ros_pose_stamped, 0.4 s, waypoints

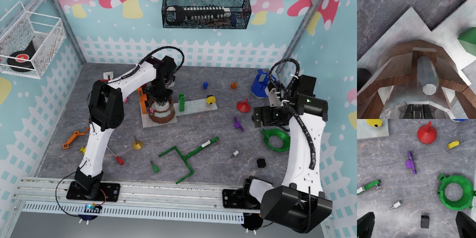R 238 -336 229, 49 7 -87, 14 -99 0, 93. L 399 69 81, 7 -4 -100, -44 -90 0, 10. Camera -198 -32 845, 56 2 -83, 5 -100 1
right_pose: {position: {x: 0.2376, y: -0.3362, z: 0.2293}, orientation: {x: -0.965, y: -0.068, z: -0.254, w: 0.019}}
right_gripper: {position: 0.0926}
left_pose: {position: {x: 0.3995, y: 0.0690, z: 0.0813}, orientation: {x: 0.973, y: -0.226, z: 0.041, w: 0.012}}
left_gripper: {position: 0.0102}

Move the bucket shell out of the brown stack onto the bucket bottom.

right_pose: {position: {x: 0.2375, y: -0.3361, z: 0.2291}, orientation: {x: -0.965, y: -0.069, z: -0.253, w: 0.019}}
left_pose: {position: {x: 0.3990, y: 0.0686, z: 0.1366}, orientation: {x: 0.974, y: -0.223, z: 0.044, w: 0.014}}
left_gripper: {position: 0.0039}
